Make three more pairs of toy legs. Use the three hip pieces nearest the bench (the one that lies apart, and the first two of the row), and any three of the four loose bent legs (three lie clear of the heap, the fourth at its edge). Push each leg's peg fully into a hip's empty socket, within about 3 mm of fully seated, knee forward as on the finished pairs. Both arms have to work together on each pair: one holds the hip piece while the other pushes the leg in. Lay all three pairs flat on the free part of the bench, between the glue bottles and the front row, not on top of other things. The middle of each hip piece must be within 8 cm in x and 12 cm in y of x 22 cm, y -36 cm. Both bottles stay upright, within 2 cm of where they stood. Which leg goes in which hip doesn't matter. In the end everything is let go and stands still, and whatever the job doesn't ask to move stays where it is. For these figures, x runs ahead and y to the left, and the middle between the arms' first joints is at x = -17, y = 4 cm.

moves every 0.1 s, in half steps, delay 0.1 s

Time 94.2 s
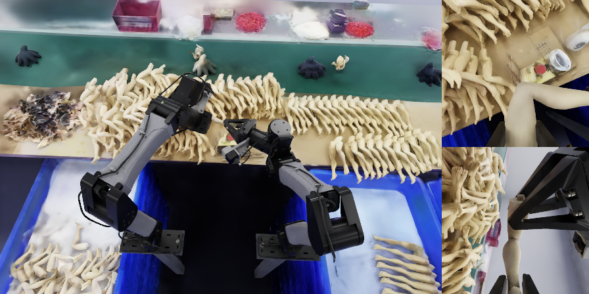C559 R508674381416501554496400496016 L491676382529582549592491461023

hold
L500502500500500500528
L500502500500500500528
L500502500500500500522
R500514498494500497490
R500520498492500495490
R500522498492500495490
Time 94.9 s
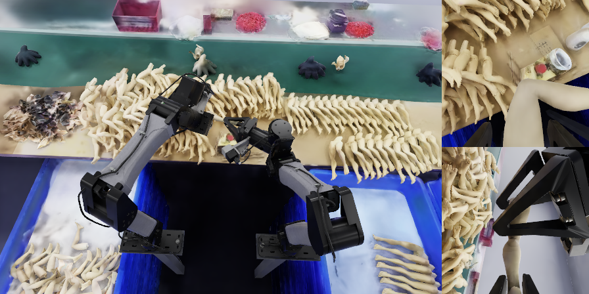C559 R508671382416497554498400492015 L491677382529582549592492461050

R500520498453498520490 L493480489506498496500
R500518498413498545490 L486460477511498493500
R500516498383500566490 L486444479515504489500
R500514498366500577490 L491436489515512487500
R500510498358500584490 L503450516507524485500
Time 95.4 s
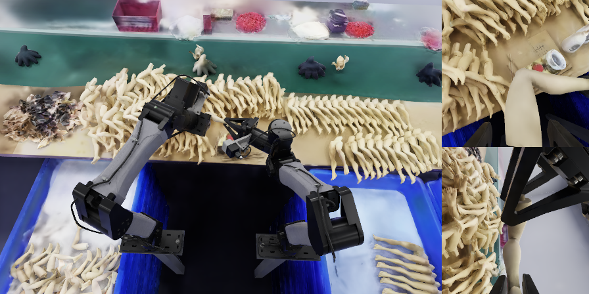C559 R508672382416499555518405527015 L489672379531579553591490460050

R500508498355500586490 L515458541501534486500
R500508498393500563490 L523466538501532488500
R500506498401500560490 L531476538499536490500
R500504498406500556490 L529480534497534490500
R500504498408500554490 L527472540499534490500
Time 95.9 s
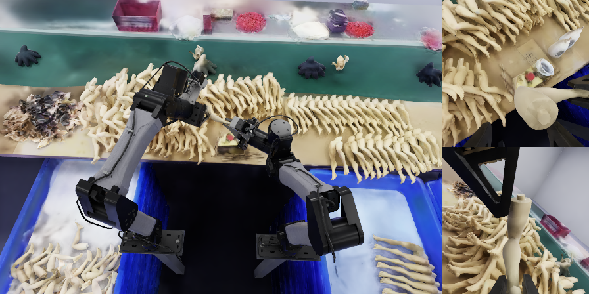C559 R508674382417501556551460577015 L489666384543576548585483449050

R500504498433500540490 L522480526499528492500
R500504498443500535490 L518484521499524492500
R500502498448500530490 L515486517501522492500
R500502498452500528490 L516484521501522492500
R500502498456500526490 L516488521500520494500
